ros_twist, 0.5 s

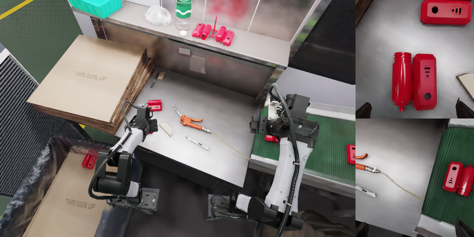R 276 -277 319, 52 -1 -86, -2 -100 0, 91. L 358 243 75, 55 13 -83, 23 -97 0, 91. Camera -106 35 962, 51 4 -86, 9 -100 2

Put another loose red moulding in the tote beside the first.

right_twist: {linear: {x: 0.000, y: 0.000, z: 0.000}, angular: {x: 0.00, y: 0.00, z: 0.00}}
right_gripper: {position: 0.092}
left_twist: {linear: {x: 0.001, y: -0.001, z: -0.023}, angular: {x: 0.00, y: 0.00, z: 0.00}}
left_gripper: {position: 0.092}
